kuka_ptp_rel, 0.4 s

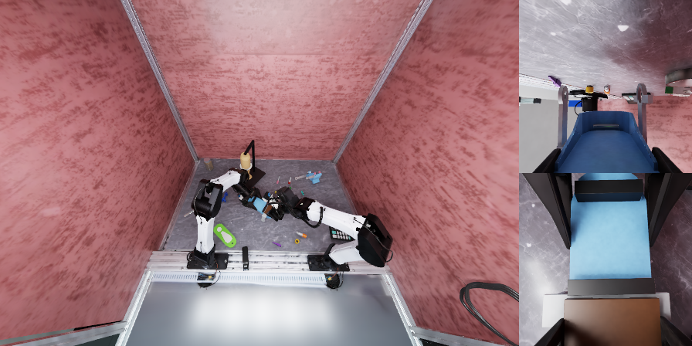R joints 47 83 52 -23 -9 -11, 237 -17 122, 30 54 -79, 87 -49 0, 67. L joints -21 118 86 -70 53 -77, 276 55 108, -40 -71 -58, 88 -48 -2, 68. Camera -130 52 873, 64 0 -77, 1 -100 1

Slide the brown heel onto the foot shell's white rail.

R: PTP_REL {A1 -0.34, A2 0.23, A3 -1.13, A4 1.76, A5 -1.41, A6 -0.53}
R: GRIP(26.2)
L: PTP_REL {A1 0.14, A2 0.00, A3 -0.16, A4 0.06, A5 0.23, A6 0.15}
L: GRIP(27.1)
